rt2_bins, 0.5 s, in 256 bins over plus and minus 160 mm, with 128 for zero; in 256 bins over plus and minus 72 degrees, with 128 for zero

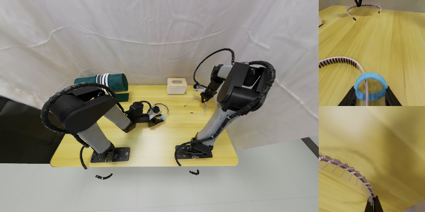R 320 -369 48, -4 2 -100, 59 -81 -4, 3. L 204 -55 29, 17 -91 -38, -98 -19 1, 40. Camera -58 -28 569, 55 -3 -83, -4 -100 1

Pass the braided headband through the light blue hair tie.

0 128 128 128 128 128 128 255 128 128 128 128 128 128 255
